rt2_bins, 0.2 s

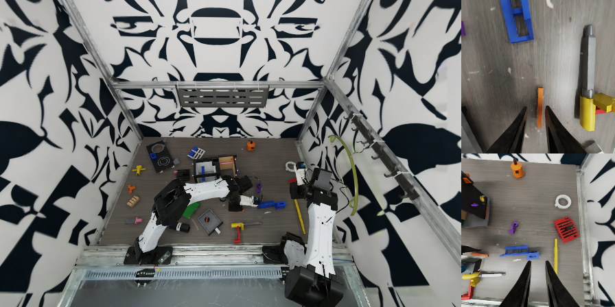R 238 -347 205, 61 5 -79, 8 -100 0, 21. L 215 -101 30, -1 -21 -98, -100 7 -1, 31. Camera -129 -46 891, 63 -2 -77, -1 -100 1

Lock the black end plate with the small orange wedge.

0 128 128 127 128 128 128 195 128 128 125 128 128 128 170
